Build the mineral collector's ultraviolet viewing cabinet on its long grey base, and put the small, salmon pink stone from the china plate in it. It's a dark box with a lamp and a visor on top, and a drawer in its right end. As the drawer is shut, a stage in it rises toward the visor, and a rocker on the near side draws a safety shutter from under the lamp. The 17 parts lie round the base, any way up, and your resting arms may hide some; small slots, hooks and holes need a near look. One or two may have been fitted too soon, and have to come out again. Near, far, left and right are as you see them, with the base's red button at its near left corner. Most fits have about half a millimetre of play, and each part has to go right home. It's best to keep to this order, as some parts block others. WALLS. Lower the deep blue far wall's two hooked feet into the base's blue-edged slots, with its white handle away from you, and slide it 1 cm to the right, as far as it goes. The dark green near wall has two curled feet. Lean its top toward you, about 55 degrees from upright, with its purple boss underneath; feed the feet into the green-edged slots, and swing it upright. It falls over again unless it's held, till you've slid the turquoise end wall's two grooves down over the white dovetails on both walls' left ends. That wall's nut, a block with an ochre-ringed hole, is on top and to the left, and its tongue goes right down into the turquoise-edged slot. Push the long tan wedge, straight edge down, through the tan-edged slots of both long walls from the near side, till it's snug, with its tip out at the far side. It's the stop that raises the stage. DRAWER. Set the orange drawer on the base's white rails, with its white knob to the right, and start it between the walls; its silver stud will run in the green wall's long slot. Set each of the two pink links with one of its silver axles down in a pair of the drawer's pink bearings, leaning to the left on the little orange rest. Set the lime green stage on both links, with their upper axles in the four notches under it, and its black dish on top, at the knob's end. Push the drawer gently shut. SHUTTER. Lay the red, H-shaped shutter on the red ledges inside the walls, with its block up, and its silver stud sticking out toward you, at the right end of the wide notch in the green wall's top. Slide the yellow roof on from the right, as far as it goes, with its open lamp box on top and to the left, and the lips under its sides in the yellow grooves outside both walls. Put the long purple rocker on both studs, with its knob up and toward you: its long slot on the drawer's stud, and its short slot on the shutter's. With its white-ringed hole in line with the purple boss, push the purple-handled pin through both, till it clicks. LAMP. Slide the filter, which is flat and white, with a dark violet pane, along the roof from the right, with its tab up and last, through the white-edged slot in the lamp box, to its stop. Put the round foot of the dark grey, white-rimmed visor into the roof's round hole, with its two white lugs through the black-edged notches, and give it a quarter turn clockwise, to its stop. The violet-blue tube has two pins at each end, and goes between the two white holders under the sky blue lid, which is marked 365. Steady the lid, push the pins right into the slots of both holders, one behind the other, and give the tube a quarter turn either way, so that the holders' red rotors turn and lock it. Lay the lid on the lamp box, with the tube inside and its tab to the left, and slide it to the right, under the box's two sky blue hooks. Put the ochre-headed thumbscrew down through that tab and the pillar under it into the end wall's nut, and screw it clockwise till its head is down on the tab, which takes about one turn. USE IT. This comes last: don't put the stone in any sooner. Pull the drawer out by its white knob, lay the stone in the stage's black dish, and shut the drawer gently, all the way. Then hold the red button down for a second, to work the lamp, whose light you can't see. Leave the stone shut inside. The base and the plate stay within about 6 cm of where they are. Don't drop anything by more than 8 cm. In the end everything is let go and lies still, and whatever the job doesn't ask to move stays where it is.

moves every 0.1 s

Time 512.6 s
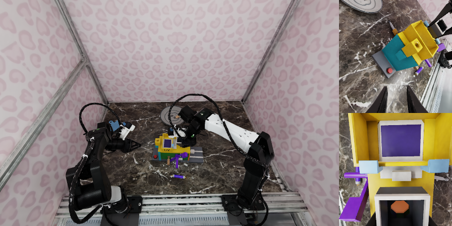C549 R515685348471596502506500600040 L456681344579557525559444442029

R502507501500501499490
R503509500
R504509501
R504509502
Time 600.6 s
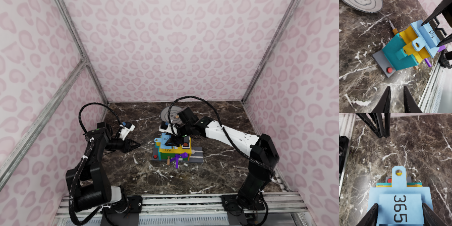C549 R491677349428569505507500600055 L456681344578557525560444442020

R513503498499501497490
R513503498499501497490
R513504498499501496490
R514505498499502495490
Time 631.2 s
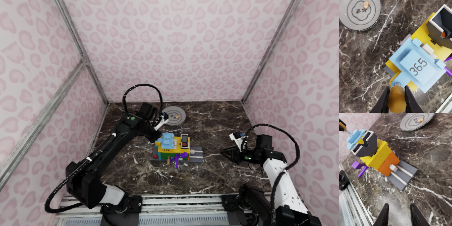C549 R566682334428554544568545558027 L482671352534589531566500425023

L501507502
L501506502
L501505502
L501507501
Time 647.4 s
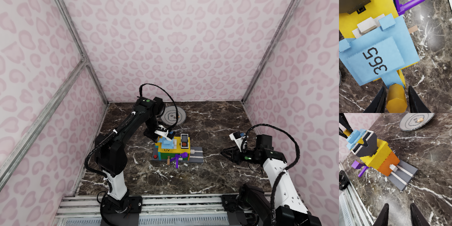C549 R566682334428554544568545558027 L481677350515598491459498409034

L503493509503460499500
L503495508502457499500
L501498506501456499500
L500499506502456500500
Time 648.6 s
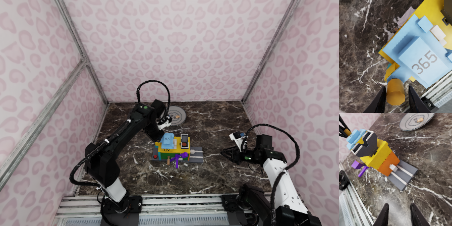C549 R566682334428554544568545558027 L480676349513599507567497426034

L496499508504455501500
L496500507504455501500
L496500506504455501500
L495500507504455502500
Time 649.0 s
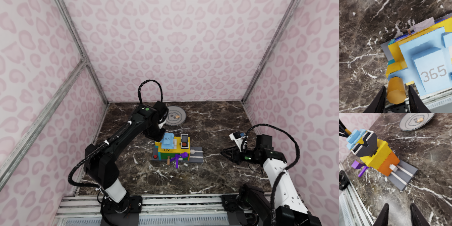C549 R566682334428554544568545558027 L480676349507599512593497463034

L495499506504455502500
L495499506504455502500
L495499505503455502500
L495499506503455503500
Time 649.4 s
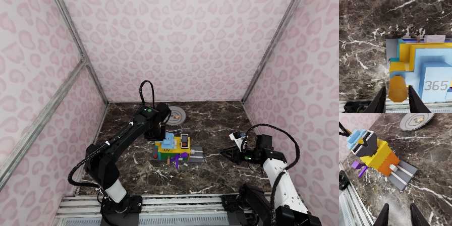C549 R566682334428554544568545558027 L480675348502599514600497502034

L495499506503455503500
L495501507502455504500
L495503506501455505500
L495503506501456505500
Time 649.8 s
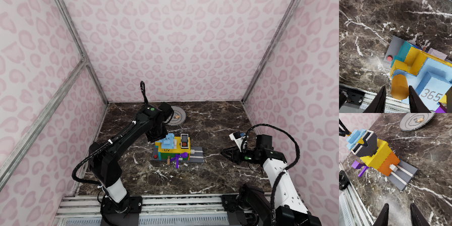C549 R566682334428554544568545558027 L480675348497599513591497542034

L497502507502462505500
L497502507502468505500
L498502508502478505500
L498503509502486505500
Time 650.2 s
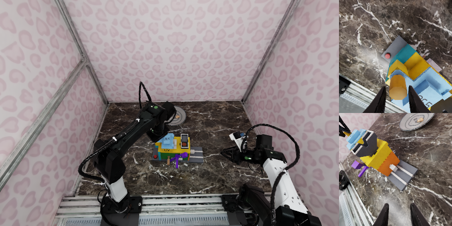C549 R566682334428554544568545558027 L481675349493599511575498566034

L497503508502492505500
L496503507502495506500
L496503506502497506500
L496503506502498506500
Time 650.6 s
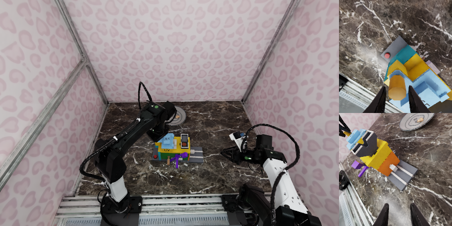C549 R566682334428554544568545558027 L481675349493599511572497569034

L496503507502498506500
L496503507502499506500
L496503506501499505500
L497501503501499503500
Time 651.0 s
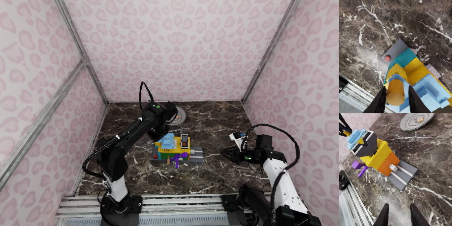C549 R566682334428554544568545558027 L481676350489599512572500570034

L498500501
hold
hold
hold
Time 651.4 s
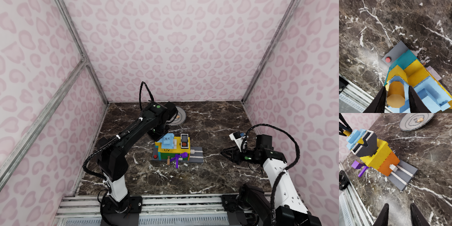C549 R566682334428554544568545558027 L480676351487598513571500570034

L500499500500501500495
L501499500500501499495
L500499500500501499495
L501500500500501499495
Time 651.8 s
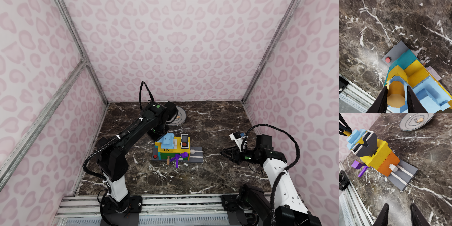C549 R566682334428554544568545558027 L480676351487598513571500570029

L501500500500501500495
L501500500500500499495
L501500500500500500495
L500500500500500500495
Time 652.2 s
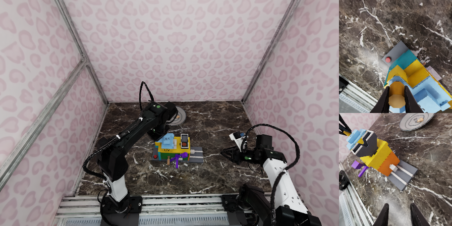C549 R566682334428554544568545558027 L480676351487598513571500570022

L500500500500500500495
L500500500500500500495
L501500500500500500508
L500500500
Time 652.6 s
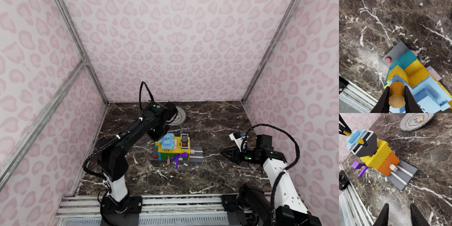C549 R566682334428554544568545558027 L480676351487598513571500570022

hold
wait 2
L502500503500513500500
L504500505501525499500
L504500505501532499500
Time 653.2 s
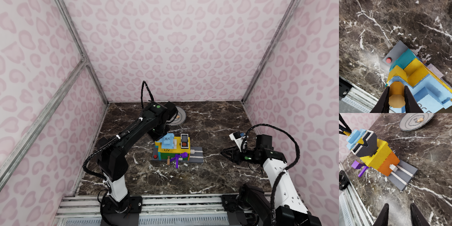C549 R566682334428554544568545558027 L480676351488598513579502561022

L504501504501534499500
L504501502501534498500
L504501501501534498500
L504501500501534498500
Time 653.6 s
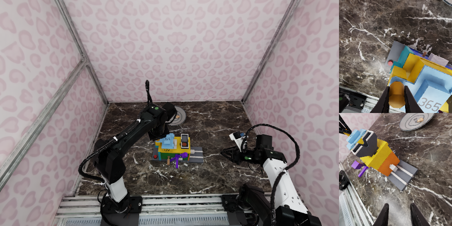C549 R566682334428554544568545558027 L481676351491598516595503532022

L504501501500533497500
L504501501500533497500
L503501500500533497500
L503501499500533497500
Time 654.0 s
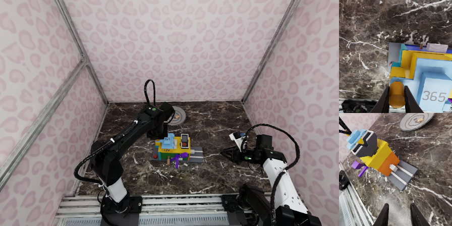C549 R566682334428554544568545558027 L481676351497598517600503502022

L503501498500534497500
L503501498500534498500
L502501497500534498500
L501501497500533498500
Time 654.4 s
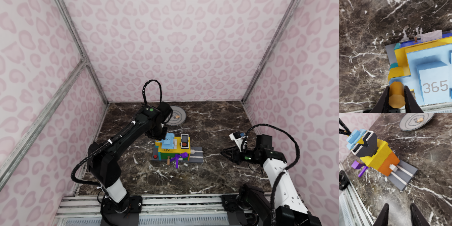C549 R566682334428554544568545558027 L481676351502599517596503471022

L501501497500533497500
L501501496500533498500
L501501496499533498500
L501502496499534498500
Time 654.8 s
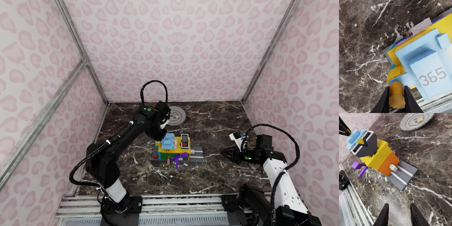C549 R566682334428554544568545558027 L481676351507599515582503443022

L500501496499533498500
L500502495499533498500
L500502495499533498500
L500502495499533498500
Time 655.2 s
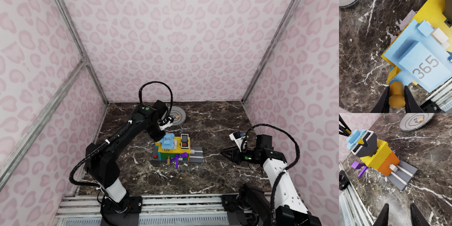C549 R566682334428554544568545558027 L481676350511599512561502421022

L500502496499534498500
L500502496499534498500
L500502496499533498500
L500502496498533498500
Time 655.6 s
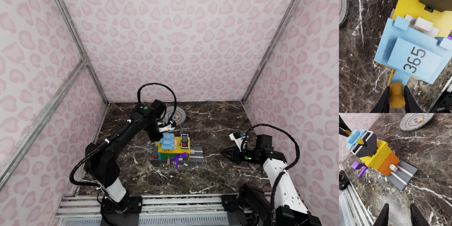C549 R566682334428554544568545558027 L481676350515599508533503406022

L500502496498533499500
L499502496497533499500
L499502496497533499500
L498502496497533499500
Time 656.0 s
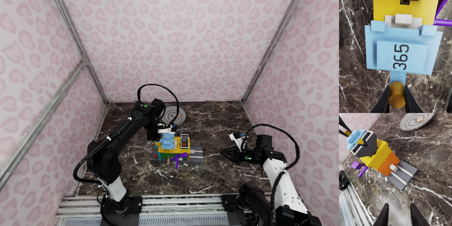C549 R566682334428554544568545558027 L481676350516599503503502400022

L498502496497533499500
L498502496497532499500
L497502496497532499500
L498502497497529499500
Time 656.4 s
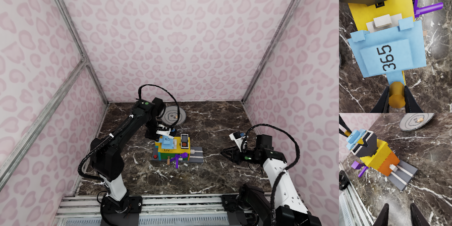C549 R566682334428554544568545558027 L481676350515599497472502404022

L498502498497526499500
L499502500497518499500
L499502501498511499500
L499502501498506498500
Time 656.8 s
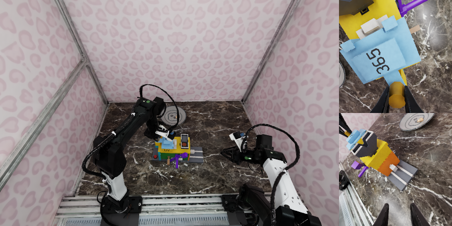C549 R566682334428554544568545558027 L481677350514599494455501411022

L499502501498503498500
L499502501
L499502501
L500502501
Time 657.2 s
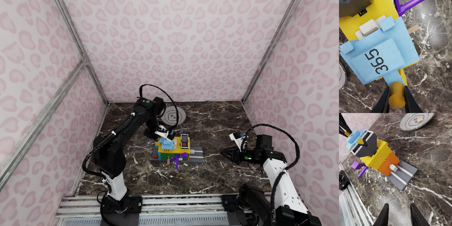C549 R566682334428554544568545558027 L481677350514599493453501412022

hold
hold
hold
hold
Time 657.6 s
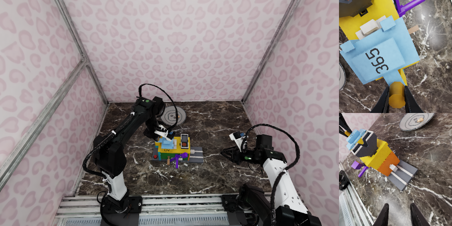C549 R566682334428554544568545558027 L481677350515599492453500412022

hold
hold
L500501500500500500514
L500501500500500500512
L500501500500500500506
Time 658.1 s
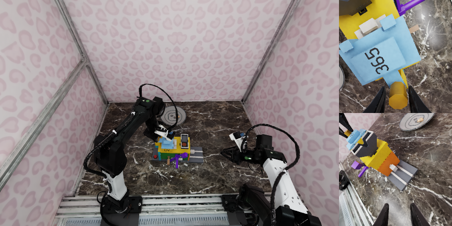C549 R566682334428554544568545558027 L481677350515599491453499412034

hold
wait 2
L502498503501485500500
L504498506501469499500
L503497506501460499500
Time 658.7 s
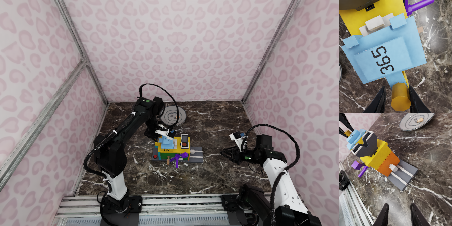C549 R566682334428554544568545558027 L481678351515599492461499408034

L503495504501456499500
L501491503502456499500
L500492503503455499500
L499492503503455499500
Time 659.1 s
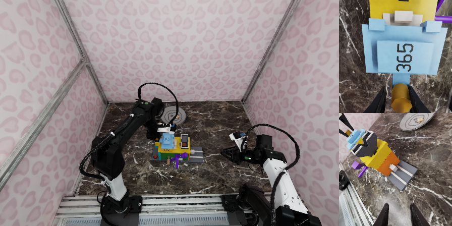C549 R566682334428554544568545558027 L481678351516599498507497400034

L500492503503455499500
L501492503503455499500
L500493503504455499500
L499494502504455499500
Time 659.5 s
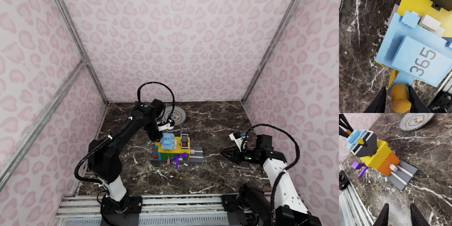C549 R566682334428554544568545558027 L480678351514599504546497411034

L498493502504455499500
L499492503504455499500
L499492503504455499500
L498493502504455500500
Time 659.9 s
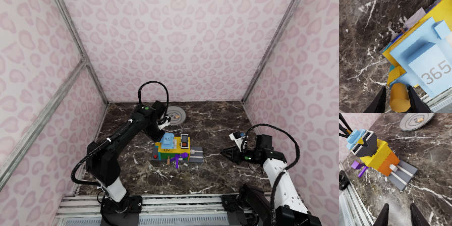C549 R566682334428554544568545558027 L480678350510599509577498437034

L497493502504455500500
L497493502505455500500
L496493501505454500500
L496493500505454500500
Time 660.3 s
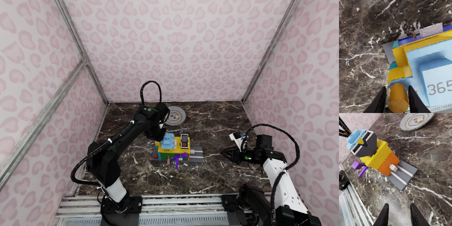C549 R566682334428554544568545558027 L480678350504599512596499472034

L495493500504455500500
L494493499504455501500
L495493500504455501500
L496493500504455502500
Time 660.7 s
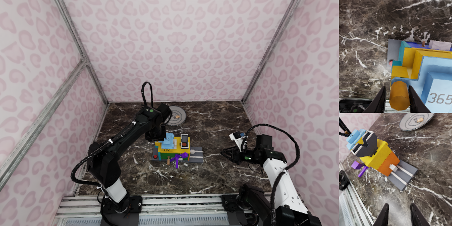C549 R566682334428554544568545558027 L480678349499599514599499513034

L497493502503455502500
L496495502503455502500
L495496501502456503500
L496496501502462503500
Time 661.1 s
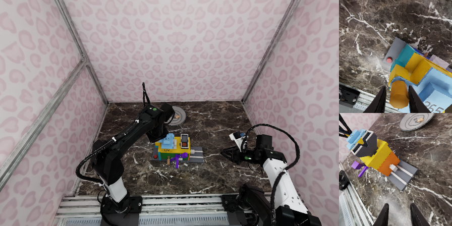C549 R566682334428554544568545558027 L480677349494599512586499551034

L499496503502468503500
L499496503503478503500
L499497503503486503500
L498496502503492504500
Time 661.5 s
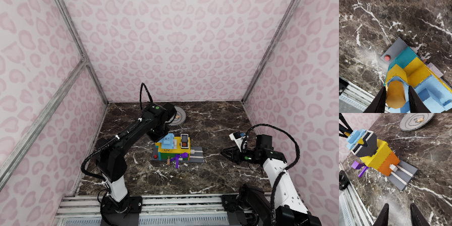C549 R566682334428554544568545558027 L481677350492599511574499567034

L497496502502495504500
L497496502502497504500
L496497501502497504500
L496497501502498504500
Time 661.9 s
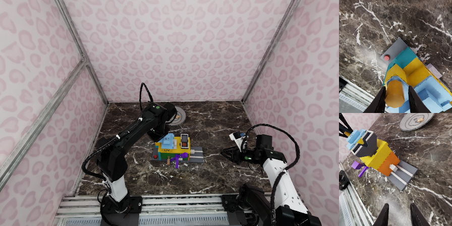C549 R566682334428554544568545558027 L481677350491599511572499569034

L496497502502498504500
L497497501502499503500
L498498501
hold
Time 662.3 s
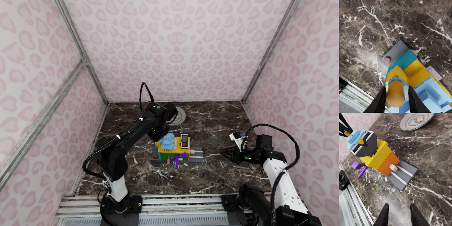C549 R566682334428554544568545558027 L480677350488598512572500570034

hold
L500499500500500500495
L501500500500500500495
L501500500500500499495
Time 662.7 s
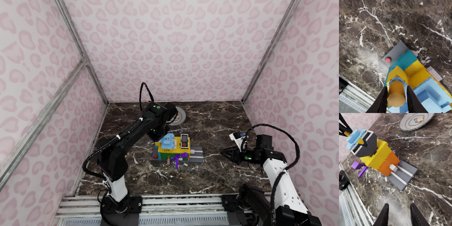C549 R566682334428554544568545558027 L480676350487598513572500570029

L501500500500500499495
L500501500500500499495
L500501500500500500495
L501501500500500500495
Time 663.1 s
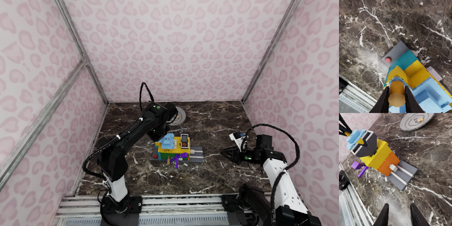C549 R566682334428554544568545558027 L480676350487598513572500570024

L501501500500500499495
L500500500500500499495
L500501500500500500508
hold
